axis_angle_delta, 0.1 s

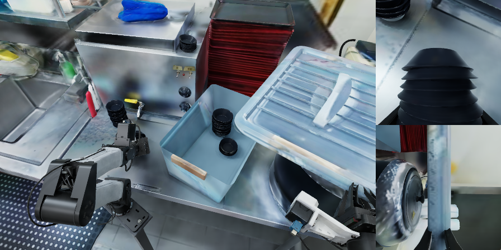R 225 -266 425, 93 36 -1, 0 1 100, 15. L 209 369 34, 54 40 -74, 71 -69 15, 75. Camera -94 -139 784, 53 41 -74, 61 -79 0

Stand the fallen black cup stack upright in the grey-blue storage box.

right position: 0.0 0.0 0.0; rotation: 0.80 0.59 0.13 0.1; gripper: 0.0
left position: 0.2 -1.3 4.6; rotation: -0.74 0.65 -0.14 6.7; gripper: 3.4
